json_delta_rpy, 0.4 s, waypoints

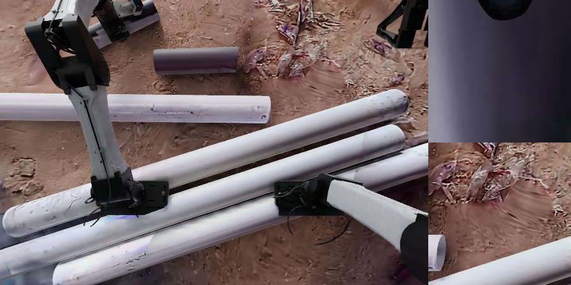R 275 -289 411, 50 1 -87, 2 -100 0, 94. L 575 374 36, 27 19 -94, -83 -45 -33, 94. Camera 47 22 696, 17 0 -99, 0 -100 0

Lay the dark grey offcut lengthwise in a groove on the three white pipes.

{"right": {"position": {"x": 0.0, "y": 0.1, "z": 0.0}}, "left": {"position": {"x": 1.6, "y": -4.5, "z": -2.0}, "rotation": {"roll": -1.5, "pitch": -0.3, "yaw": -0.5}, "grip": 1.00}}
